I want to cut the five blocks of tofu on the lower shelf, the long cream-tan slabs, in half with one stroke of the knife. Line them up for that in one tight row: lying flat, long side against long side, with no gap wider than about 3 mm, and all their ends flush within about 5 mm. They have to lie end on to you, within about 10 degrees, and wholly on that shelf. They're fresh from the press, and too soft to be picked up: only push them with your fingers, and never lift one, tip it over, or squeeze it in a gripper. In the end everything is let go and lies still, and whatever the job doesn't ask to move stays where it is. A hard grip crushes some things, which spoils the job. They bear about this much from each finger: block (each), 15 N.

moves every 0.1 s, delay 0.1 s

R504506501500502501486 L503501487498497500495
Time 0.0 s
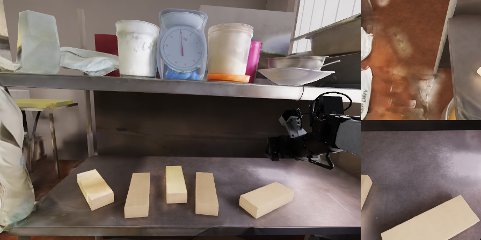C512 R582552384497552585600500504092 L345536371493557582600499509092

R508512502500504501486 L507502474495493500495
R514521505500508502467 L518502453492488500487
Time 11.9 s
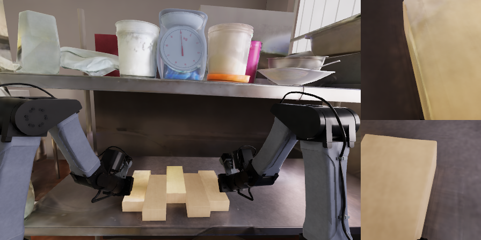C512 R545605417472561574595509529000 L450608410518565574598491484000

R500494507503499501500 L503497504
R506492506503500501528 L497492502501501499526
R512489505503500501528 L491487501501501499526
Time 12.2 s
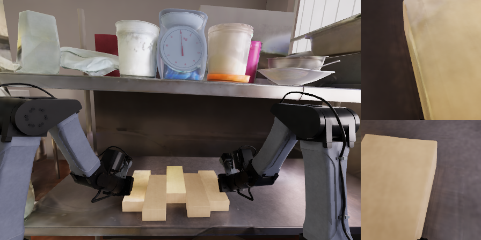C512 R546605418472561574595508529003 L449608410518565574598491484003

R512485500503499501492 L491480495501502499496
R500500500500500500500 L500500500500500500500
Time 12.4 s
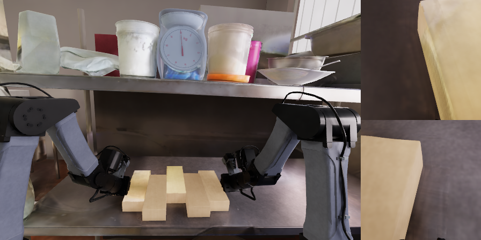C512 R548605418473561574595508529018 L447608410517565574598493484017

R500500500500500500517 L500500500500500500512
R507497504502503499527 L492501509503496502524
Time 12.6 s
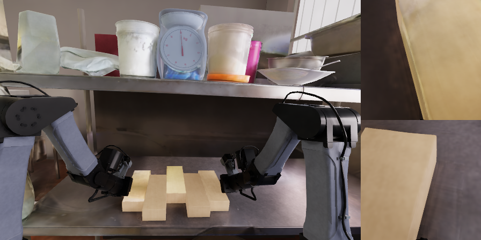C512 R546605417469562572594510532004 L449608407521566572598491480005

R508497504501503499518 L495499508503497501514
R499497501 L501497507
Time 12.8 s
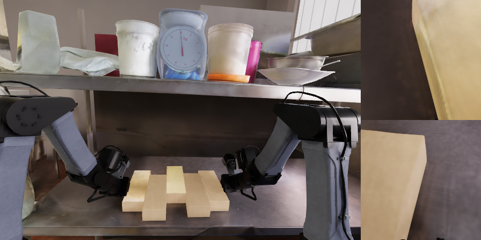C512 R548606417472562573595509529025 L447608408517567572598493483022

R499497501 L501498507
R504495501502499500494 L495496506503500499494
R510493501502499500494 L490494506503500499494
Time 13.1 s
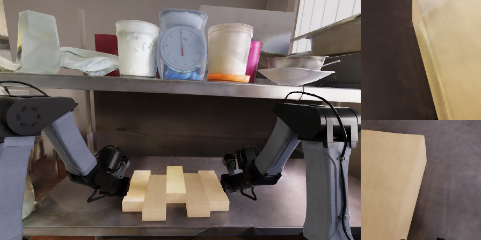C512 R548606417472562573595509529025 L447608408517567572598493483022

R516489500 L484490504
R524485501 L476487504503498501500
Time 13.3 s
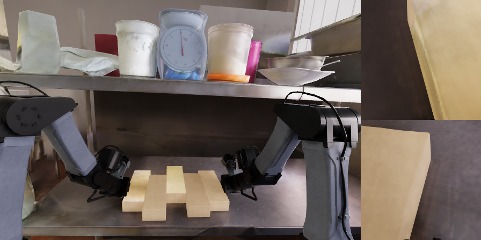C512 R548606416469563571594510532019 L448608407520567572598491481017

R527475497504503499500 L472477498503496501500
R529464495506505498500 L471467495504495502500
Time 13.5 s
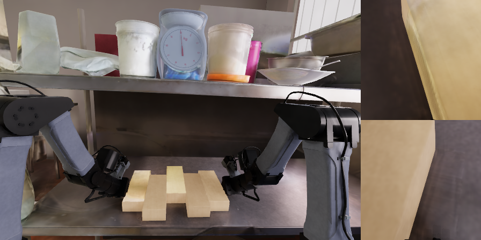C512 R548608414466565568593513535019 L448608405524568570597489477017

R529455489508507497500 L470459489506493503500
R530455483509508497500 L472457485507492503500
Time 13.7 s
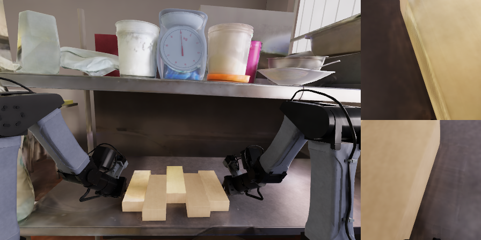C512 R549604411463565566592514537019 L447604402526568569596488476017

R526464469508511496500 L477468471506489504500
R523473459506513495500 L482477461505487505500
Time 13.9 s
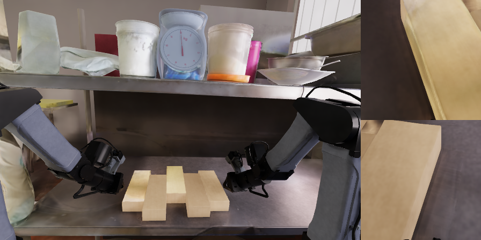C512 R550599407463564567592514538019 L446598397527566570596488475017

R517478451506516493505 L488485453505484506506
R515480449506520492505 L489485452506479507506
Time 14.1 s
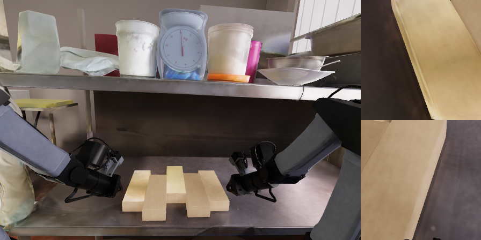C512 R550596398463564567592513538020 L449596387529566569595488472018

R512485454506523492509 L490488461507475507510
R514490462506526493507 L489490470508472506507
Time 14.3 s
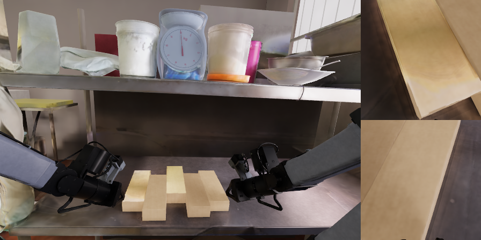C512 R546594387463564568591511539025 L454595376529567569595490470024

R508499468505529493521 L495497478508469506522
R502504472506532493518 L502501483509467506519
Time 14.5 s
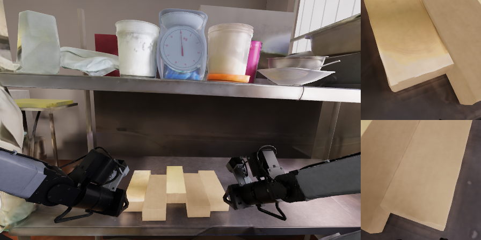C512 R542594378465565568592509538034 L459595367526568569595492471033

R497505478508534494527 L510500490512466504528
R497502487511537495519 L518492499516466501520
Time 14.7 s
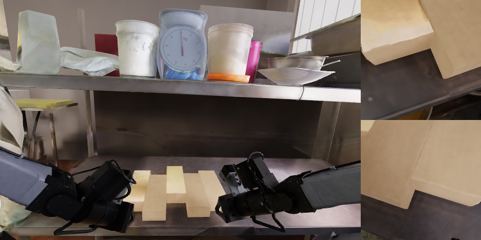C512 R535597368469568566592506538052 L463600359519572567597498474052

R504495501514537498519 L516484510519469497519
R504482513518535502510 L513477516520472494510
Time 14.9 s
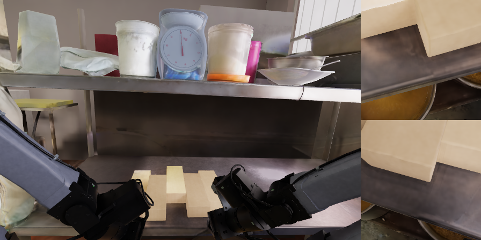C512 R531602362475572565594501535066 L467604355512574567598503479066

R508470524520530508505 L501476522518476494500
R510468527520524508500 L494476524517481496500
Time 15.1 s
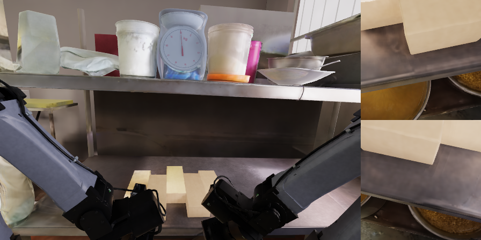C512 R530606358486574566597495525075 L473605353507571570599502488075

R514471526518520507500 L490476524516485497500
R513473524516517505500 L491477524515487498500
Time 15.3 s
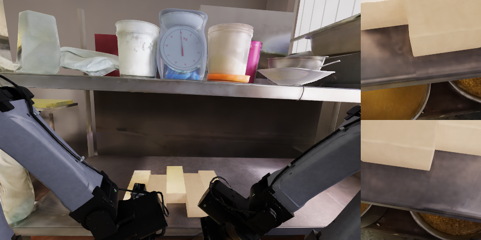C512 R530605359489572569598497520075 L473604353504570571600501493075

R511474522515515504500 L493477523515489498500
R511475522515514504500 L494477523515489498500
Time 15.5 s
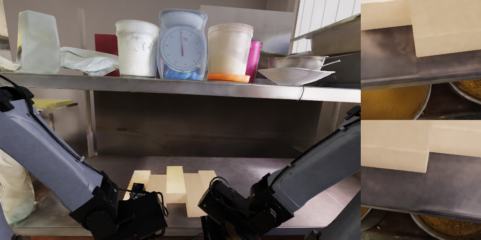C512 R530604359490571570598498517075 L473604353504570571600501495075

R510476520514512503500 L495478521514491499500
R509479517512509502500 L494482518513492500500
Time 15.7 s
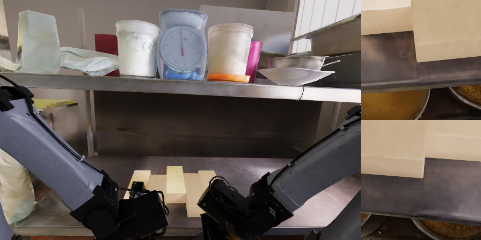C512 R530603361491569572599498514075 L473602355503568573600499497075

R507482514511507502500 L492487514510494502500
R505485512509506501500 L492491510508496502500
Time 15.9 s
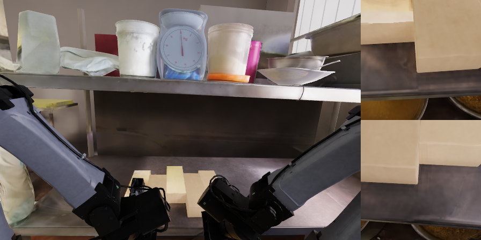C512 R531602362493567574599499511075 L473601357501565576600498500075

R503490508506504500500 L495493507506497502500
R502494505504502499500 L497494505504499501500
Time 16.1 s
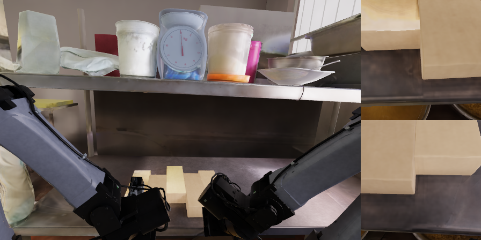C512 R532599364494563577600500508075 L472600358499563578600499502075

R502498502 L498497502
hold
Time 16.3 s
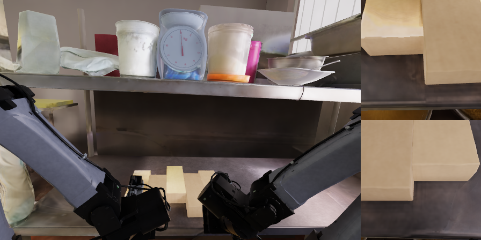C512 R532598365495561579600500507075 L471599359498561579600500503075

hold
R501502499
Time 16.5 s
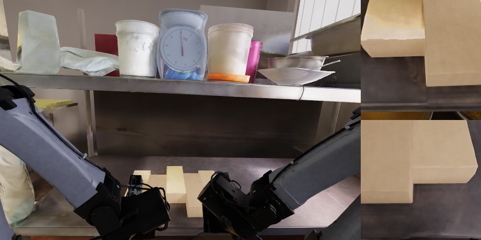C512 R532598365495561579600500506075 L471599359497560580600500503075

R501502498
R501502498
R501502499
R501502499
R501502499
R501502499
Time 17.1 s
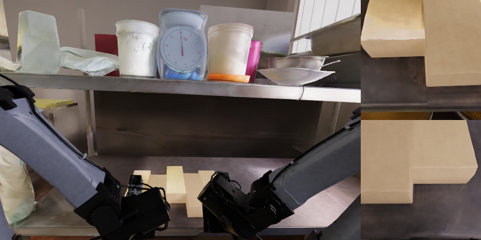C512 R532598365495561579600500506075 L471599359497560580600500503075

R501502499
R501502498
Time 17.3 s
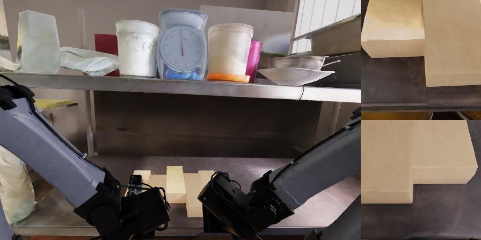C512 R532598365495561579600500506075 L471599359497560580600500503075

R500502498
R500502498
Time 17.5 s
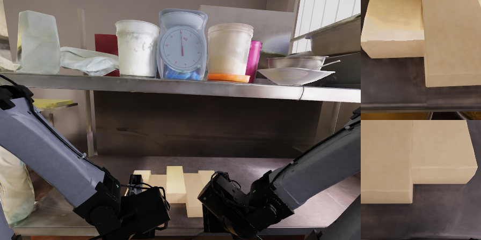C512 R532598365495561579600500506075 L471598359498560580600500503075

R501502498
R501502499
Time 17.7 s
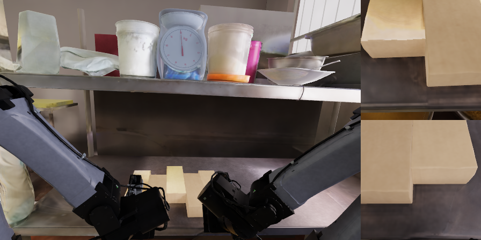C512 R532598365495561579600500506075 L471598359498560580600500503075

R501502499
R500503498
R500509504 L501507505
R500516509 L500514511
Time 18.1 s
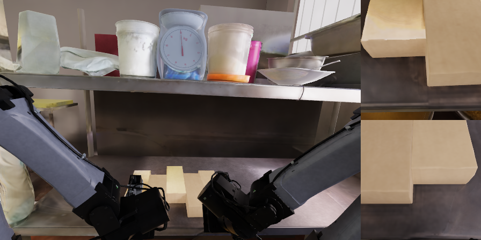C512 R532598365495561579600500506075 L471599359497560580600501503075

R499521518 L500519520
R496522524 L502522526
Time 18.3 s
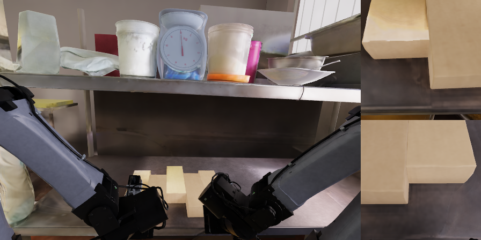C512 R533599366496561579600499506075 L470599360497560580600500503075

R491513529501499503500 L507515528501501499500
R487504531502497505500 L512505528502501497500
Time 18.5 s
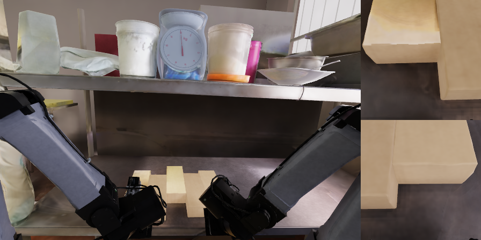C512 R535605369500563578600495504075 L468604364494561579600502505075

R483495531504497506500 L514499529503501496500
R480490531505498506500 L513498532502502496500
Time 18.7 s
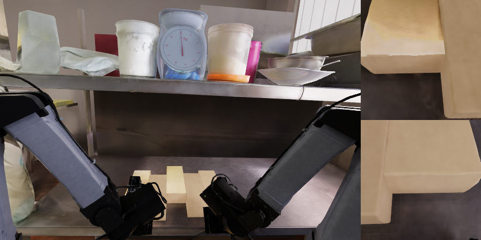C512 R536607373500563577600495503075 L467605368494561579600503505075

R479489533505498506500 L512496538503501496500
R481488537505499506500 L512493542504500495500
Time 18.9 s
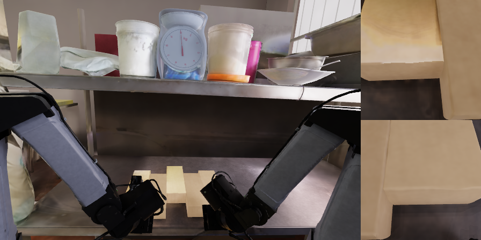C512 R535607376500564577600495505075 L467606371495562578600504504075

R481483541508500508500 L515489541506499495500
R480480542509501508500 L519485539507498494500
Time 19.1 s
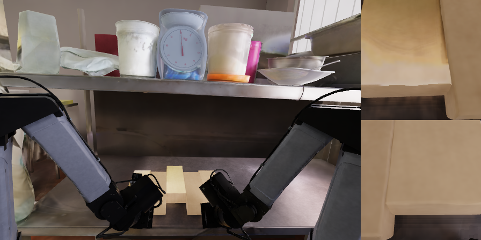C512 R534608379499565576600495505075 L466606375494562578600504504075

R479479541510501508500 L521485539507498493500
R478480542509501508500 L522485540507498493500
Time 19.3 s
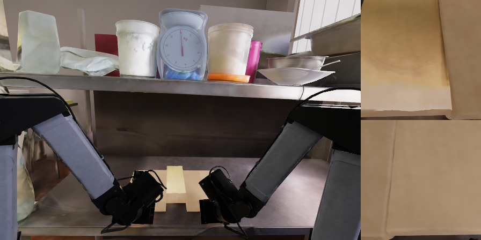C512 R533608382500564577600495505075 L467606379493562578600505505075

R477480543509501508500 L521486541507499492500
R476479544510501509500 L521485543507499491500
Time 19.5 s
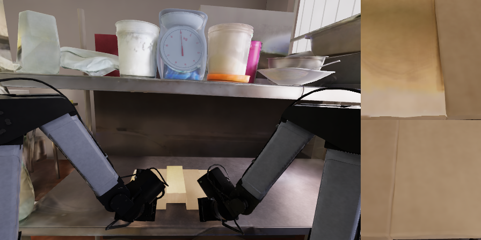C512 R532608385500565576600494505075 L468607382492562578600507505076

R476479540510500509500 L521484540508499491500
R477479536510500509500 L521483537508499490500
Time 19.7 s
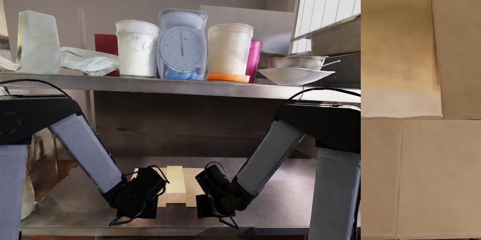C512 R532608388501565576600494504075 L468607384492563577600507504076

R479479531510500509500 L520482532509499490500
R480479528510500509500 L519482528509499490500
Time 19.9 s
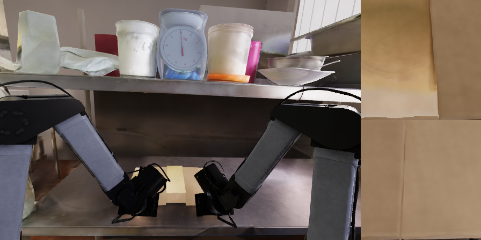C512 R531608390501564576600493504075 L468607386492563577600508504076

R481479526510500510500 L519482526509498490500
R481479526510500510500 L519482526509498490500
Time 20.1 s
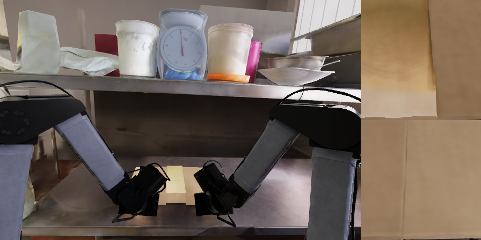C512 R530608390501564576600493505075 L468607387492564577600508504076

R481479526510500510500 L519482526509498490500
R481479526510500510500 L519482526509498490500
R481479526510500510500 L519482526509498490500
R481479526510500510500 L519482525509498490500
R481479528510500510500 L519482528509498490500
R480479530510500510500 L520482531509498489500
R479479533510500510500 L520482533509498490500
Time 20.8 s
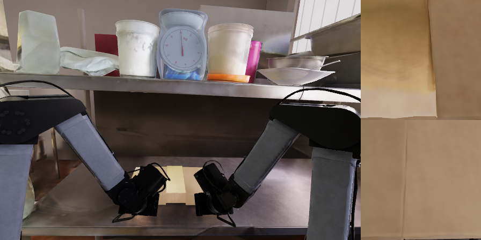C512 R530608390501564576600493505075 L468607387492564577600508504076

R479479536510500510500 L521481534509497489500
R479479535510500510500 L520481531509498489500
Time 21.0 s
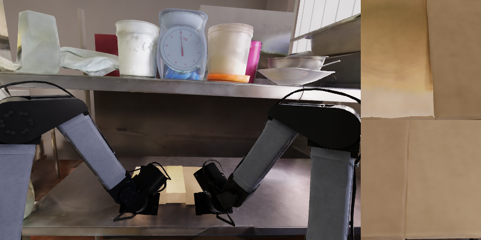C512 R530608391501565576600493505075 L468607388492564577600508504076

R480479533510500510500 L519481529509498489500
R481479530510500509500 L516480515509498490500
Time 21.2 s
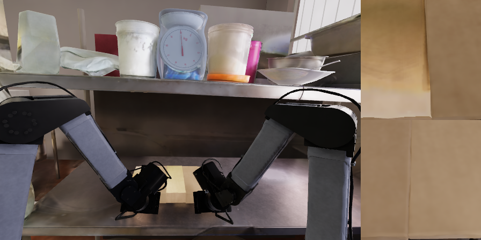C512 R529608393500565576600494505076 L469607389492564576600508504076

R482479528510501509500 L514479503510498490500
R485478516510501510500 L508477488509498490500
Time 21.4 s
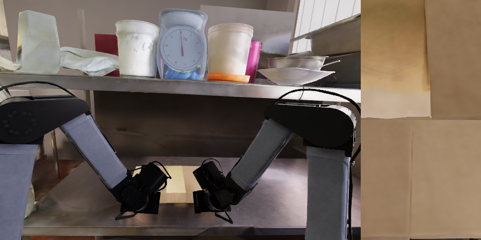C512 R529608393500565576600494505076 L469607389492564576600508504076

R488477504510501510500 L501475473509497490500
R494475488510501510500 L490471468506502492500
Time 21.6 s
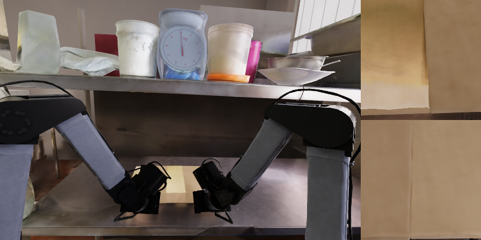C512 R529608393500565576600494505076 L469605386494562578600505503076

R502474474509501509500 L479470471502506495500
R513472468505496506500 L468467475497514499512
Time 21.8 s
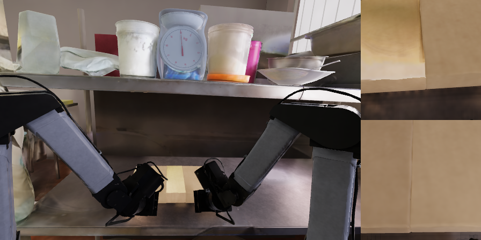C512 R529606392498563578600496505076 L470602381498560580600502501076

R522471471502492503500 L465466476493522502512
R531468474496483500512 L471474479491525504510
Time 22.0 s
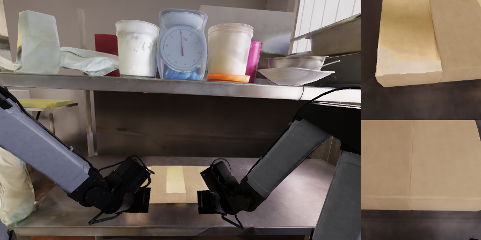C512 R530602386494560580600500508076 L464595377503558581600498498081

R534468474492473496512 L480485479490526507500
R528478475489470493510 L495504482489522508500
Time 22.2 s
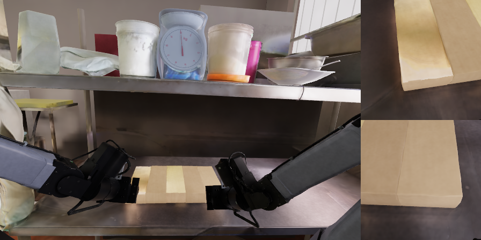C512 R538592382487557581599503513084 L456584375512558581599496488090

R516492472486468491500 L503513485490516507500
R499507476485473492500 L508512490493511504500
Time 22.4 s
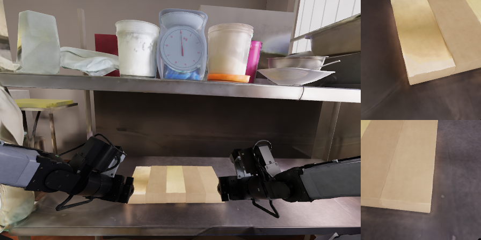C512 R545585382484555582598502518089 L454584373516560578598499481091

R489504484490480497500 L507506495496507501500
R485498491496486500500 L507503498497505500500
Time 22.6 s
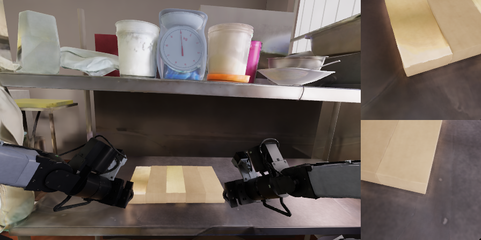C512 R549588377478566572595498531091 L454586371518565574597502475091

R487491498500491502500 L506501499498503499500
R489488503502494503500 L505500500
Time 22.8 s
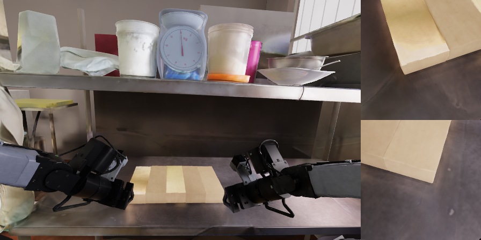C512 R548590375476569569594498535091 L454586371519565573596502473091

R490487505503495503500 L503499501
R492487505503497503500 L503498502
